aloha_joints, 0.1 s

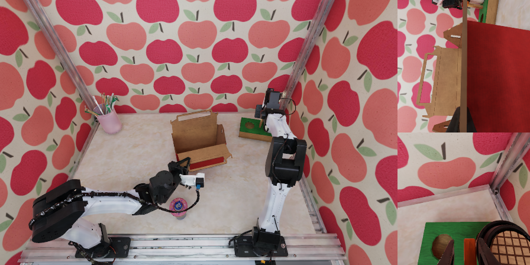R joints -9 119 100 -19 3 3, 582 -413 173, 76 -18 -62, -24 -97 0, 27. L joints -62 88 37 42 -32 77, 282 -28 186, 86 -49 -15, -19 -3 -98, 3. Camera -139 -82 861, 65 1 -76, -1 -100 -2
[-1.073, 1.541, 0.638, 0.727, -0.559, 1.338, 0.03, -0.162, 2.080, 1.753, -0.340, 0.056, 0.047, 0.29]

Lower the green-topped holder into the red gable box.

[-1.061, 1.550, 0.637, 0.783, -0.537, 1.336, 0.00, -0.163, 2.079, 1.730, -0.338, 0.056, 0.047, 0.29]
